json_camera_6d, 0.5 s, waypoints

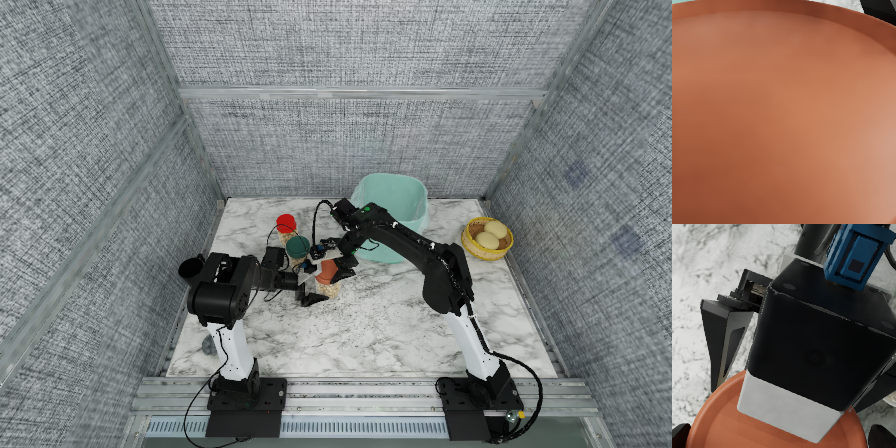R -26 140 846, -56 70 44, -46 -71 54, 88. L -40 196 901, 93 15 33, 10 77 -63, 93. Camera 876, 0 -64 -77
{"right": {"position": [-0.026, 0.140, 0.846], "rotation": [-0.689, -0.102, -0.718, -0.458, -0.706, 0.540], "gripper": 0.088}, "left": {"position": [-0.040, 0.196, 0.901], "rotation": [0.347, -0.619, -0.705, 0.095, 0.771, -0.630], "gripper": 0.093}}

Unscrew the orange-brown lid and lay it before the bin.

{"right": {"position": [-0.023, 0.140, 0.833], "rotation": [-0.699, -0.125, -0.704, -0.459, -0.677, 0.576], "gripper": 0.060}, "left": {"position": [-0.069, 0.194, 0.885], "rotation": [0.385, -0.626, -0.678, 0.093, 0.758, -0.646], "gripper": 0.094}}
